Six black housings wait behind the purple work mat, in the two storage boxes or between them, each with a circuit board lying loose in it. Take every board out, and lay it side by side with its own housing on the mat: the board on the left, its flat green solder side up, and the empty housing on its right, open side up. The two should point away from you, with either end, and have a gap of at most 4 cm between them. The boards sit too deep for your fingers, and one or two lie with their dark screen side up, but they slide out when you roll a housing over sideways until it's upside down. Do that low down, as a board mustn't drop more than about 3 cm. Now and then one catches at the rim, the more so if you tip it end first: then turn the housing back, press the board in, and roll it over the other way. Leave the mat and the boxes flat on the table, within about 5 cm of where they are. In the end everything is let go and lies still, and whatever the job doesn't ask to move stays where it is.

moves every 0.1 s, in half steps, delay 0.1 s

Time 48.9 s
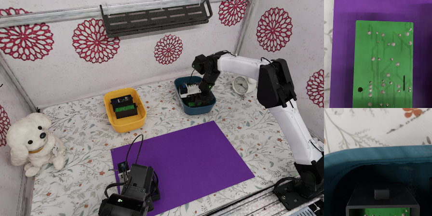C544 R541657413470595495482499598040 L479659306486589543594499533048

hold
L499482497503500499500
L498466493507500498500
R499470502507500504490 L502436494517502493500
R496438505514500509490 L509410499525504489500
R496396501518502515490 L527388513534510475500
R492352497524502523490 L544378525537516464500
R480298489519514538490 L557396549532520449536
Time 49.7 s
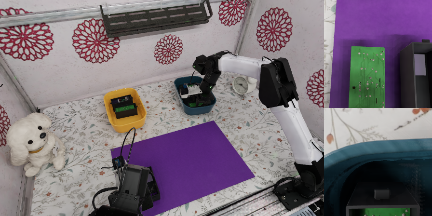C544 R542655411470595495483500598040 L481644308494580560594485530048

R469262479510524552490 L569410570529524438536
R457296458480538561490 L571436579525524430518
R448346442451548564490 L569448582524522428500
R442392447439550564490 L567444584527520427500
R439414454434548564490 L563446582527518425500
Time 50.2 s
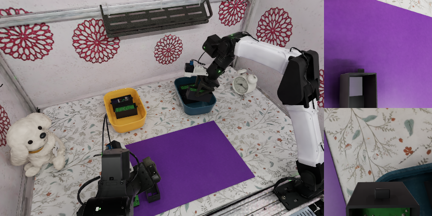C544 R538629402447585491501512599040 L489634319524569568583449523084

R434414459438546566490 L559448581527518427500
R430400464443544569490 L555446580529518427500
R432392464447542571490 L553440581531518428500
R432390469449540569490 L549436580531518428500
R438396471452536566490 L550434578532518429500
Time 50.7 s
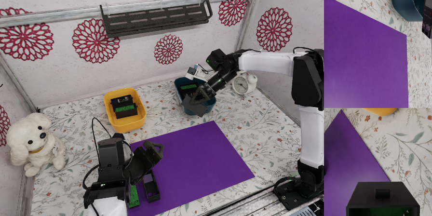C544 R532631389424560474524563574040 L498634333553549569554417517084

R439398473457532564490 L551426574534520429500
R444398477467528561490 L549428569536518432500
R449392483474526559490 L546428564534514436500
R454388487478528560490 L542438556530514447500
R456386487480530561490 L538450549525514456500
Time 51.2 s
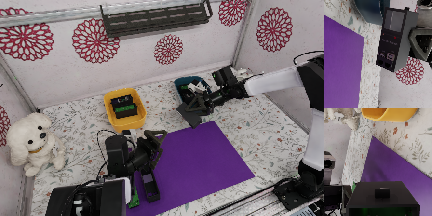C544 R527634380409535477526590534040 L506634346570520569516402513084

R459398484476534559490 L525450532523512470500
R461412483470536557490 L516440520525508481500
R463428477472534552490 L509438511527506490500
R468446475475530544490 L508456507518506496500
R473438485489522539490 L507474504513506498500
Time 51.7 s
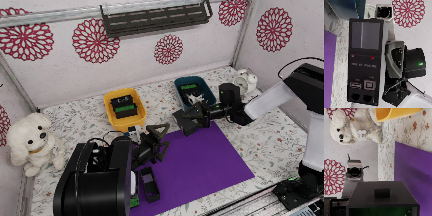C544 R522638371403518485518598501040 L509631351573504568500400507084

R478414501508516539490 L505480504509506499500
R482398517521514537490 L505482504509506499500
R489406521525512534490 L505484504508506501500
R493418521524510529490 L503488503508504501500
R492422516525508527490 L502494501
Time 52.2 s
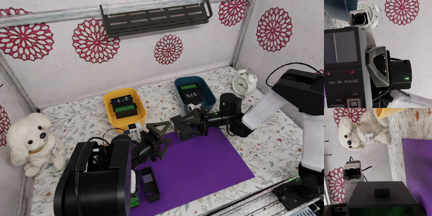C544 R520638367401511489513598488040 L510629352574501567499400503084

R493426515525508525490
R493428515525506525490
R494432513524506523490
R495438509523504520490
R496444505520502517490
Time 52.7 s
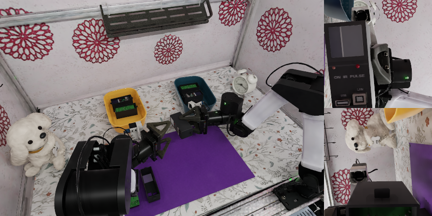C544 R519635369401508492509599491040 L510628351575500566499400501084

R497452503516500516490
R497466501511500510490
R497484501506500506490
R497494501
hold
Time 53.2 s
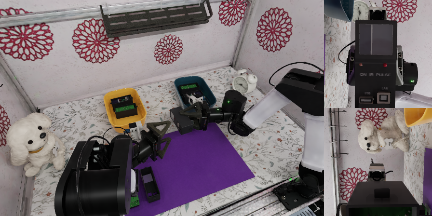C544 R519629369400501493501600498040 L510628351575500566499400501084

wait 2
R500504500
R500504500
R500504500
R500504500
R500504500
R500504500
R500504500
R500504500 L510510520496494501500
R500504500 L518518540494490500500
R500504500 L541522554492492499500
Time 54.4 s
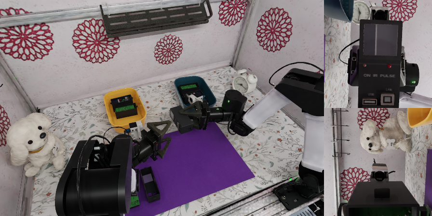C544 R519628369400500493501600499040 L511628353575500566499400501084

L554522558491492501500
L550512540494496500500
L537504521497500501500
L514506509497498501460
L500508506496498501460
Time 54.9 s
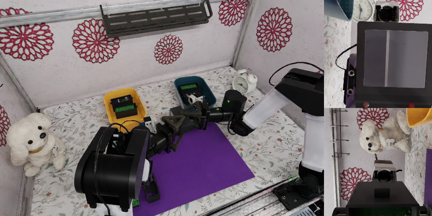C544 R519629369400501493501600498040 L522630360576501565500400502074

L497508503496498501460
L497512501494498500460
L498514499494498500461
L498514499494498500461
L497514501494498500461
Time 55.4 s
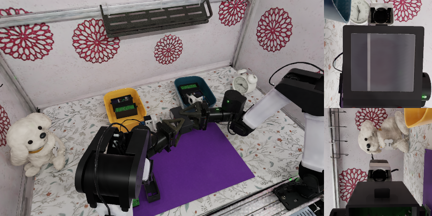C544 R519629369400502493502600498040 L522629360576500565500400501040

L498508499496498501490
L497502495498500499490
R500498500502498501529 L497502497
R501498498502498501529 L497502497
R500498500502498501525 L499502496
R502508501 L499490496
R502508501 L499488496
R501508498 L499488496
R525498494503496497500 L499490497
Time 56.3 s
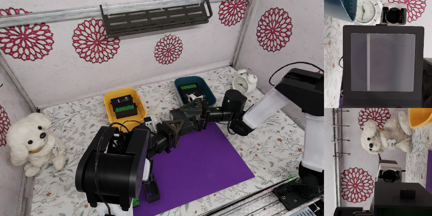C544 R519628369400500493500600499068 L522631360576503565500400504040

R547488491507492498500 L499488497
R597506495508500482500 L490500480503506505490
R634526503510512465500 L479512463500514513490
R638552485516526440500 L442548447492516525490
R622582457521534418500 L417572438490518535490
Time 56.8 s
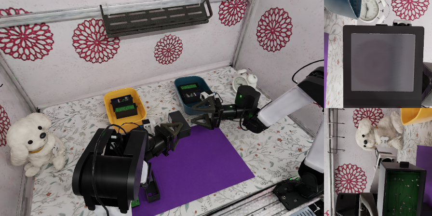C544 R533625370400508496508600506068 L519633357577506564503400506040

R579586442515528423500 L411594445485514552490
R553584450511524436500 L421614452480512567490
R534586467500516449500 L461598472477510568490
R527582477494512462500 L488578492480508567490
R523570489491508472500 L503556497481504557490
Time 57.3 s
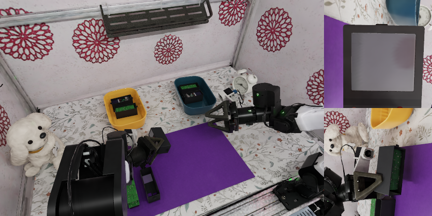C544 R543625361406532512534592521068 L502649352569537562534408517040

R520554492492506480500 L510538495482504549490
R517540493492504485500 L508522494484504541490
R515534494494504487500 L505512497483502539490
R513532494493504489500 L503502499485502539490
R513530494494504492500 L503498499485502539490
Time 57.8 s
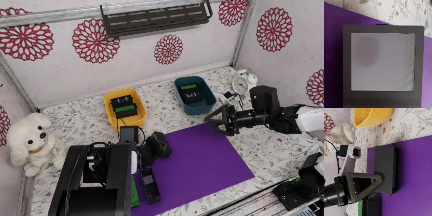C544 R544630361409539514541589519068 L504656352556561556559423525040

R511526493494502492500 L500496494482500540490
R508518494496502494500 L496498492482500542490
R503506497 L490510486474498552490
L485522482468498559490
L485520480462498569490
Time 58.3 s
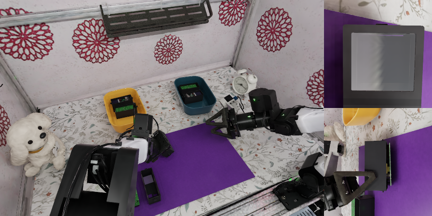C544 R546633360411543514545588516068 L506655353538578549576443531040

L482522477459496577490
L490516480461498580490
L494512481463498578490
L499508485469500566490
L504502489476500551490
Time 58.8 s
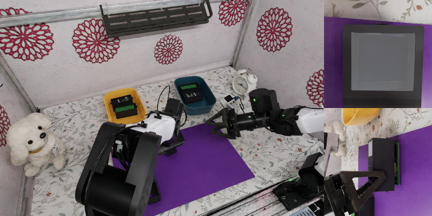C544 R546633360411543515545588516068 L510655355503594535593484534040

L506496489485500531490
L511494493490500518490
L505496491492500510490
L501500492493500508490
L498492493494498504490
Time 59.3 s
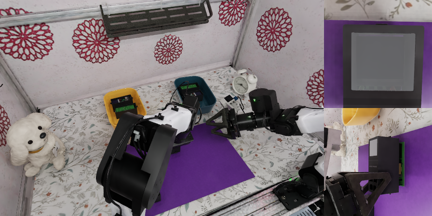C544 R546633360411543515545588516068 L513654356491594531595499532040

L499482496497498503490
L499482496
L497486495
L497488495
L497490495
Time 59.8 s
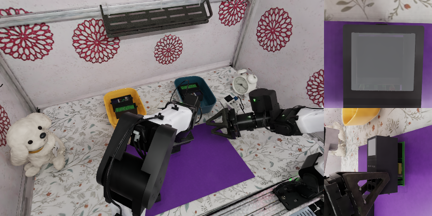C544 R546633360411543515545588516068 L513653356490594531595499532040

L497490495
L497490495
L497492495
L498496493
L497500495
L497502495
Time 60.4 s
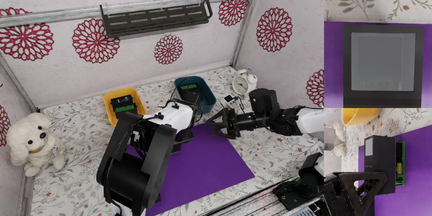C544 R546633360411543515545588516068 L514652356490595531594500533040

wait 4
L501488503503500497490
L503474505508500496490
L507456511514502490490
L513436517522502486490
L526398523534504467490
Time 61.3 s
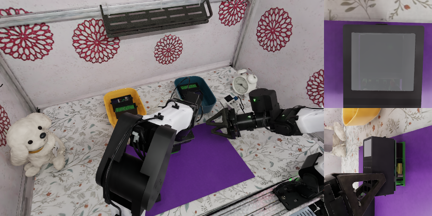C544 R546633360411543515545588516068 L513650355490594532594499533040

L539372530546506452490
L549378529548510425490
L552398526548514408490
R490494505497498509516 L545434524539516401490
R482488511494498519516 L547446522538518399490
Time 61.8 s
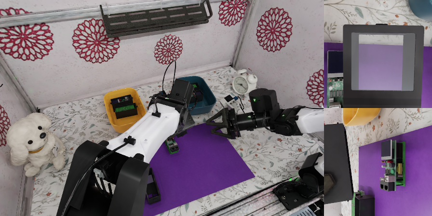C544 R546633360410542515544588516072 L517631358520582554588460528040

R471480518489498532509 L549442523541520398490
R466472520488498542500 L545430522545522397490
R465462528488500549500 L541430522545520397490
R465452535488502553500 L533432520546520400490
R465446535490502554500 L527434515547518404490
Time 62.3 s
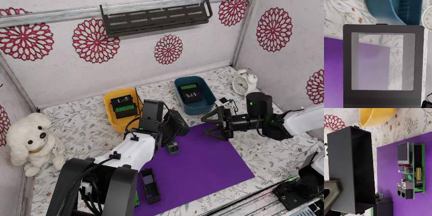C544 R540634362404527510528596508084 L519632360558552563551417521040

R466446531491502552500 L516438508546514408490
R473456525492500542500 L513450500539512422490
R477466518494500532500 L510460495534510436490
R483468513499500523500 L509456492530510453490
R487470513502500518500 L508446488529510470490
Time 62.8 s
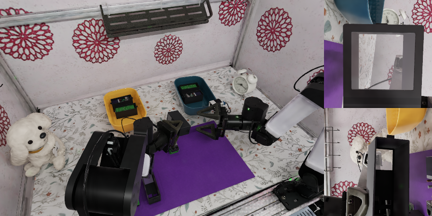C544 R535632367401507510507600498084 L521636363572518568510402515040

R490476511503500511500 L506434487531510483490
R492484510502500507500 L504446487527510490490
R493492508 L503468486518508496490
R493496508 L501478485514508496490
R496498507 L500486487511506499490
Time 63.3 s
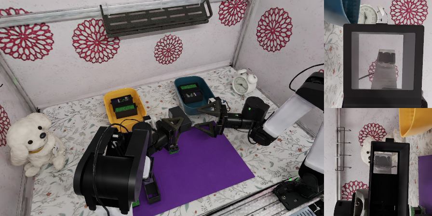C544 R534628367401501510501600498084 L522630363574504567500400507040

R499500504 L501490490509504499490
R499500502 L502494494506502500490
hold
hold
hold
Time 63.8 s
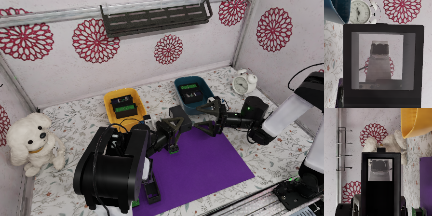C544 R534628368401501510501600499084 L522628361576500566499400502040

L499504502
L499504502
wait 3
R480514510497504495500
R459526522494508492500
R431524523494506492500
R417520521496506492500
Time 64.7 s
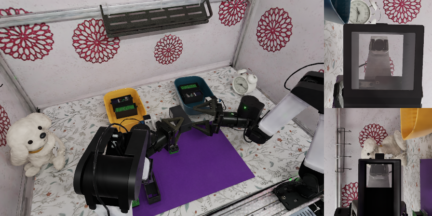C544 R529629369401502510501600498084 L522628361576500565499400502040

R435508512499504496500
R458502505501502498500
R484506503499504497460
R494508504499504497460
R499508504499504497460
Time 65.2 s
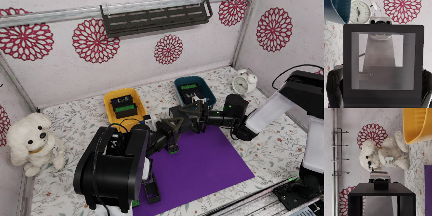C544 R519629370400502509502600498055 L522628361576501565499400502040

R499508504499502497460
R499508504499502497460
R499508504499502497461
R499508504499502497461
R501500503503502499490
R502494501504502501490
R502494501 L500498500502500501529
R502494501 L500498500502500501529
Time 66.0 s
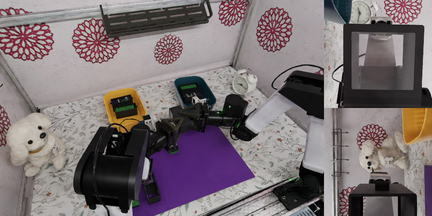C544 R519629370400502509502600497040 L522629361575501566499400502041

R502494501 L502498501500500500525
R503492499
R503490497
R503492497
R501492496
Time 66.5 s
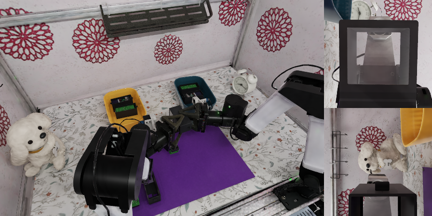C544 R519629371401503510502600498040 L522629361575501566500400502068

R501492496 L487496481501506504500
R501492496 L475494462499510508500
R522504492507504485490 L446516440485508525500
R542516489511508466490 L424540424471504541500
R577526471522510442490 L436550432461502567500
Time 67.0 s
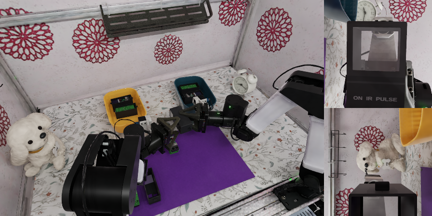C544 R520630370401505511505600500040 L516628357575507566506400504068

R601538458528510423490 L457564439452502585500
R627558450529512406490 L477566456447502594500
R643580451527516395490 L477560463447498602500
R648582455526518391490 L477562463445498608500
R651574460526522391490 L471568461443496607500
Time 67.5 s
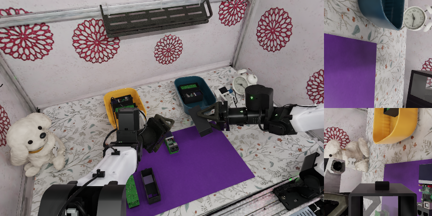C544 R538623362409534525540589522040 L510629354561548563548414519068

R648562467527522393490 L467570459446494604500
R644544473530524398490 L463568460447492602500
R637548474531522403490 L463552464452494600500
R631550474529520406490 L465534473459494598500
R612584474520514408490 L483536482467498586500
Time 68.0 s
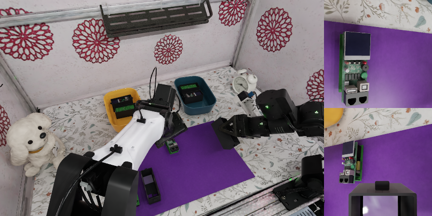C544 R558628352440568542580550532040 L512634353522587544587462532068

R593608474513510411490 L501540485469502572500
R559622486503506429490 L501560498481500551500
R534626494494504447490 L494572513494498532500
R530604504493508464490 L477560505498494518500
R520576509498508476490 L470544502500492513500
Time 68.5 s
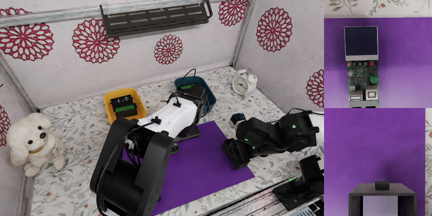C544 R567650346476587544593507536040 L518644354494594533596496529068

R516544510499508485490 L477524501501492509500
R518528508500508487490 L478514501500492506500
R521520505499508489490 L480512497498494506500
R521520505499508489490 L480512496498494506500
R516514503499508491515 L481512494496494507500
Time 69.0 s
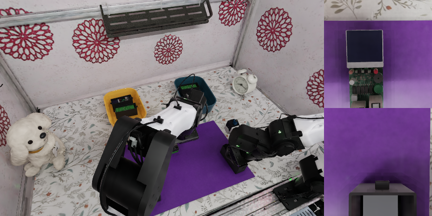C544 R567656346481588543593502536040 L517647355492593535595497530068

R512510502498508493515 L481512494496494507500
R506510500500508494514 L481510494496494507500
R504506499499508496500 L485510493496496505500
R506504500499508496500 L491508490
R508502501500508494500 L496506492
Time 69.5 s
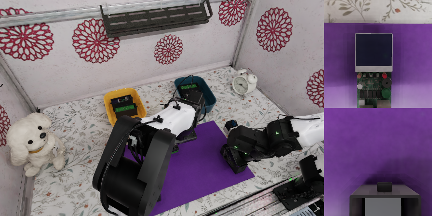C544 R567657346482588543593502536054 L515648355489593534595500531068

R510500501500506494500 L499502496
R509500503500506494500
R511498504500506494500
R509498503500506494500
R511500504500506494500
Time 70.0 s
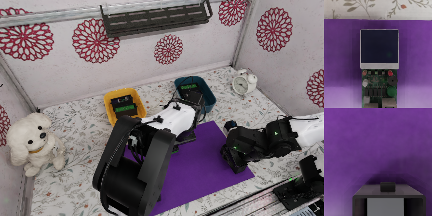C544 R566657346482588543594502535054 L514649354488594533595501532068

R512502502500506494500
R512502502499504496500
R508500501
hold
hold
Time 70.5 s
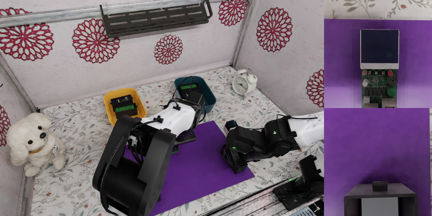C544 R568658346485589543594500533054 L514649354488594533595501532068

hold
hold
L501504515
L501510530501502498500
L494520551
L488522568506500494500
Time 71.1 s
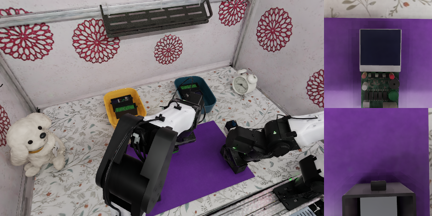C544 R568658346485589543594500533054 L513651355487594531595503532068

L488534561508500494500
L492548548506502494500
L499546534506504496500
L498542525504504495500
L499526516
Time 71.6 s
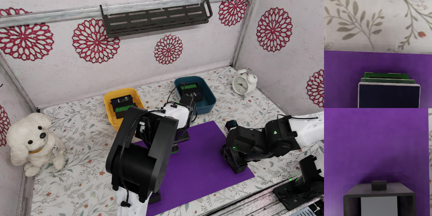C544 R568657346485589543594500533054 L510661362486594531594503534068

L499512515502502494500
R503480499503500505500 L503504511501502496460
R503458499503500511500 L504502508501502496460
R499426497505498523500 L506494508503502497460
R495408496504498531500 L506488508503502497465
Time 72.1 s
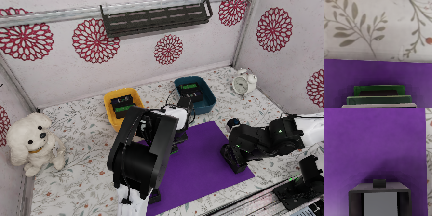C544 R567653346480587544594505533054 L509663363486594531594502535036

R479394495499494546500 L506488508503502497466
R463388492492490556500 L506488508503502497466
R442408495482484566530 L506456513513502494490
R423430495478478573530 L508424515520502490490
R414450499473474573516 L516374520534504480490
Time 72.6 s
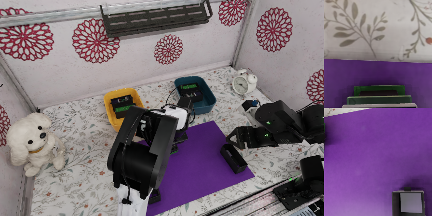C544 R563631347450575544586538533076 L509662363486594532594502535035

R412460498473472575500 L524328523548504472490
R415468503469474574500 L535314527555506449490
R413472507468476576500 L545320530559508431490
R416468510468476578500 L547364529551512418490
R420458511471476581500 L552394528545514410490
